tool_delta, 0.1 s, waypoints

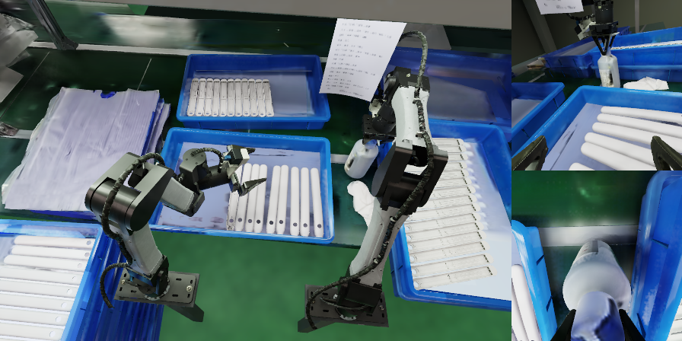R 363 707 550, 1 99 11, 99 0 -11, 37. L 13 700 455, 93 8 35, 33 19 -92, 93. Camera 874, 1 85 53, 100 -2 0

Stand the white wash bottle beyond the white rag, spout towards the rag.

R504500504500501500464 L501499500500500501501
